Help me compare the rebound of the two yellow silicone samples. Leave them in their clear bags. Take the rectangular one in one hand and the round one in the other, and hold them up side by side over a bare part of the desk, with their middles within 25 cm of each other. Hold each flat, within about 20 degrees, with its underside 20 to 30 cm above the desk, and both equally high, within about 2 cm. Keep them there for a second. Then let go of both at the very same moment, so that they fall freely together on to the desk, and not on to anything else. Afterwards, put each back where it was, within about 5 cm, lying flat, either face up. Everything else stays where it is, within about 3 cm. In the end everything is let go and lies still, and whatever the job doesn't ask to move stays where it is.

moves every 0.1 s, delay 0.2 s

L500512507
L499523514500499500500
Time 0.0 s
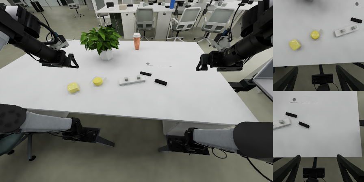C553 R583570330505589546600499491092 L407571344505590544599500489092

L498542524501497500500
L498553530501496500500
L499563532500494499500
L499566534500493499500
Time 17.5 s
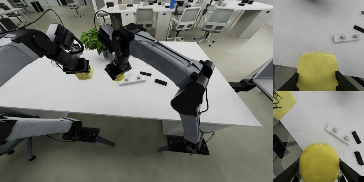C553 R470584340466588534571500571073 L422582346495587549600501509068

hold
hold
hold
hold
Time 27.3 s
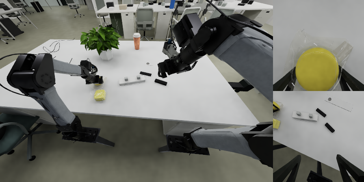C553 R538578334485588546595499532091 L407641380498590545600501502092

L513444453506497500500
L522475441503494500500
L530497437502493500500
L529510437501492500500
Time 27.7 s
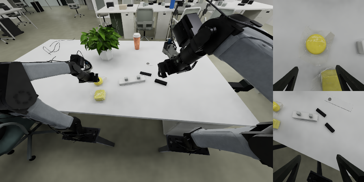C553 R538578334485588546595499532091 L410623366499588548600500502092

L524512441501490501500
L516507455502490501500
L510504467502490501500
L501500483502491501500
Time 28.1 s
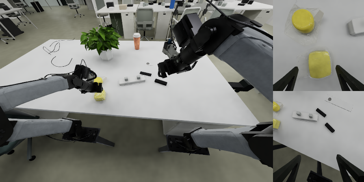C553 R538578334485588546595499532091 L421627345499588547600500502092

L497497492502493501500
L495496498502495501500
L496496498502496502500
L497497498502497502500
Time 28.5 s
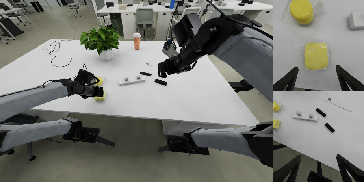C553 R538578334485588546595499532091 L423628339497588547600499508092

L497497498502498502500
L497497499
L498498499
hold
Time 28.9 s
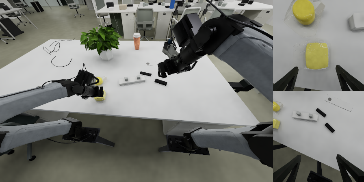C553 R538578334485588546595499532091 L423627339495587549599500510092

hold
hold
hold
L499513504499499499500
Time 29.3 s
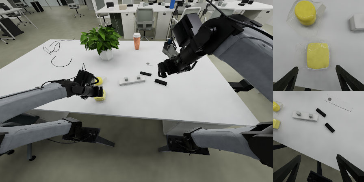C553 R538578334485588546595499532091 L422627339494587549599501511092

L498525508499498499500
L498534513
L496538514
L496531513
L497524509
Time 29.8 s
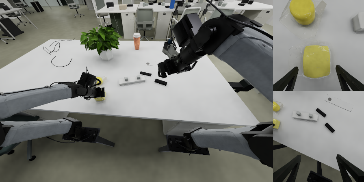C553 R538578334485588546595499532091 L423634342494586550599500511092

L498514505
L499508503
L499505502
L499504502
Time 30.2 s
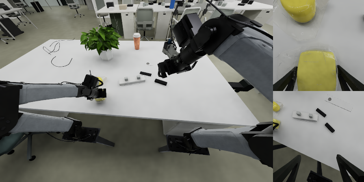C553 R538578334485588546595499532091 L422640345493587549599501512092

L499504502
L499504501
L499503501500501500460
L500501501500501500460
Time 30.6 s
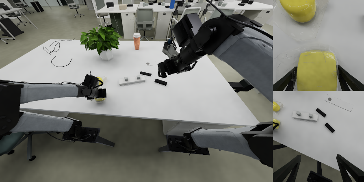C553 R538578334485588546595499532091 L422641345493587549599501512092

L499501500500500500468
L500501500500500500475
L500501500500500500475
L500500500500500500475
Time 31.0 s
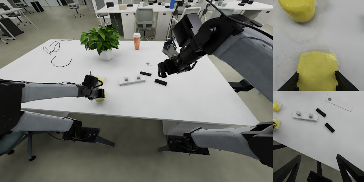C553 R538578334485588546595499532091 L422641345494587549599501512065

L498487500
L497474500
L484454508501497500490
L474437520505494499490
L456438534509491499490
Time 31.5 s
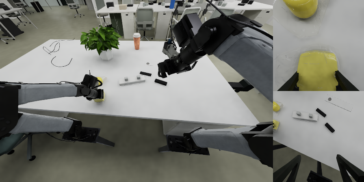C553 R538578334485588546595499532091 L419639341492591542599503513065

L443450536509490499490
L434470532505489500490
L432484530502489500490
L432490530502490500490
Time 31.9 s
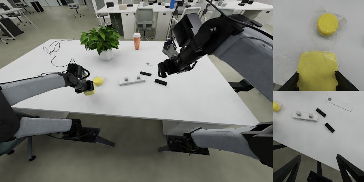C553 R538578334485588546595499532091 L399625351484588545595502530065

L431488532504489500490
L431491534505490501490
L432497534505490501490
L444512529503493501490
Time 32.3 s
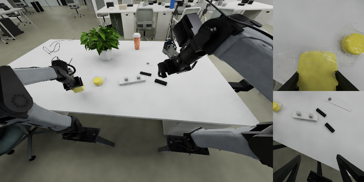C553 R538578334485588546595499532091 L375626358478589540589501546066

L455522524503495501490
L472527518503499501490
L483526514
L492518510
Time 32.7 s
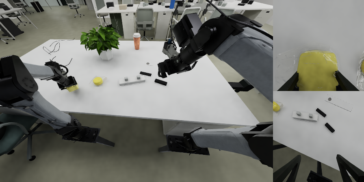C553 R538578334485588546595499532091 L359636365474588539584501554066

L498517504
L501512500
L501506501
L501502501
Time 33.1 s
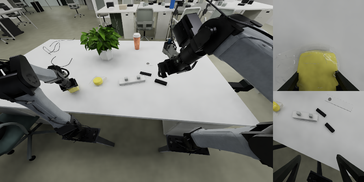C553 R538578334485588546595499532091 L356641367473587541585501553066

L501502501
L501502501
L501502501
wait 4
L501499500500500500528
L501497500500500500528
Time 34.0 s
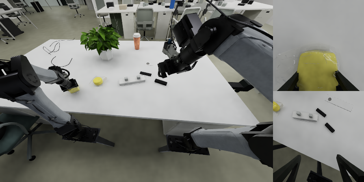C553 R538578334485588546595499532091 L356642367473587541585501553066

L505484494500500500520
L508472488
L512450481
L513428481504500503500
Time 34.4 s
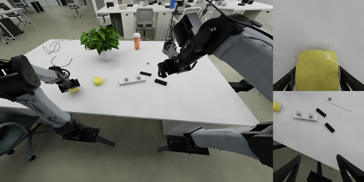C553 R538578334485588546595499532091 L358643364476590537585500553092

L511429485506499504500
L507440490507499504500
L502460498506499504500
L500471504505500504500
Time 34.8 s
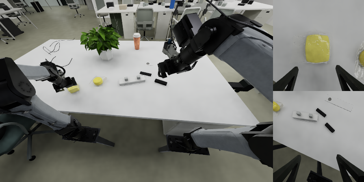C553 R538578334485588546595499532091 L363628357477590537585500553092

L498477506505500504500
L498478506505499503500
L498477507505499503500
L498478507505500504500
L497479507505499504500
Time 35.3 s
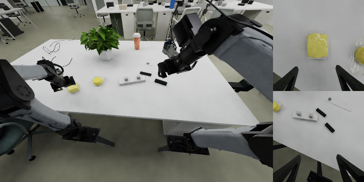C553 R538578334485588546595499532091 L364624355477590537585500553092

L497486504503499503500
L499494502
hold
hold
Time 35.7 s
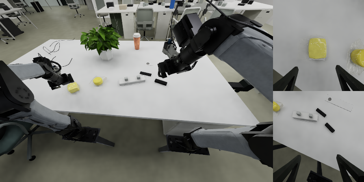C553 R538578334485588546595499532091 L363619357474587541585500553092

hold
hold
hold
hold
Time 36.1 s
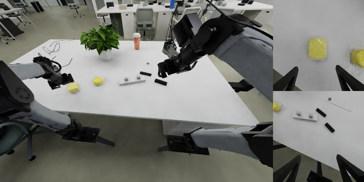C553 R538578334485588546595499532091 L363619357474587541585500553092

hold
hold
hold
hold
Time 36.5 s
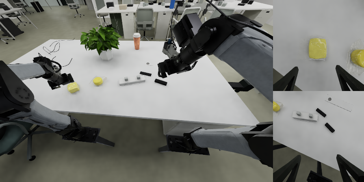C553 R538578334485588546595499532091 L363619357473587541585501553092

hold
hold
hold
hold
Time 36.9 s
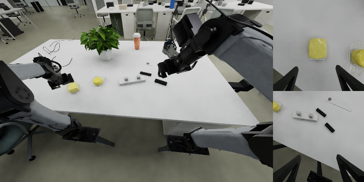C553 R538578334485588546595499532091 L363619357473587541585501553092

hold
hold
hold
hold
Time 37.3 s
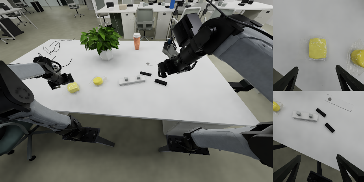C553 R538578334485588546595499532091 L363619357473587541585501553092

done
